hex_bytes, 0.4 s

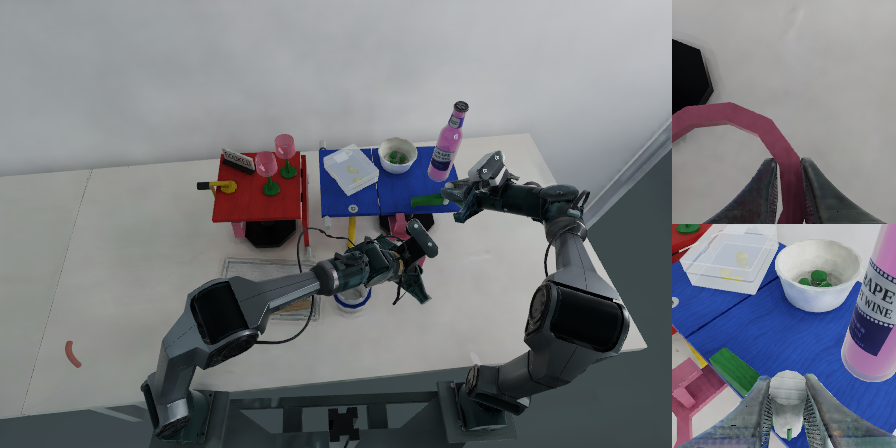R 254 669 523, -65 52 56, 66 1 75, 19. L 180 769 384, 53 77 35, 49 5 -87, 15. Camera 916, 1 84 54, 100 -1 0

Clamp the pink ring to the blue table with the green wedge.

7BF7E98497F97F77FBFFF8107B482A7F97FE80AFFF
